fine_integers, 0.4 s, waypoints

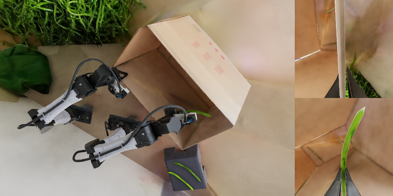R 212 -474 427, 35 -53 -77, -89 -46 -9, 6. L 316 -146 350, 27 -50 -82, -68 51 -53, 8. Camera 372 -441 1367, -14 15 -98, 20 -96 -18
21157,-47415,42733,22994,-14553,8965,605,31611,-14562,35026,-12338,26907,-9215,820

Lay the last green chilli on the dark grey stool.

17399,-48626,47310,22080,-15517,9127,480,31850,-15677,37142,-11820,27006,-9886,0
